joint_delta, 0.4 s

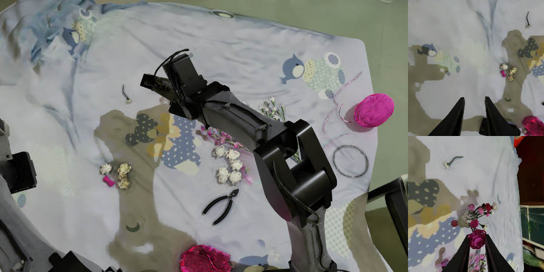R joints 31 118 88 -20 11 -43, 478 48 101, 63 15 -76, 75 -40 53, 26. L joints 42 79 76 -67 10 26, 239 383 202, 34 9 -94, 25 -97 0, 36. Camera -27 33 886, 43 -3 -90, -8 -100 0

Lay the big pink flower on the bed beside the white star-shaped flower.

R555484500578500745497 L500500500500500500501
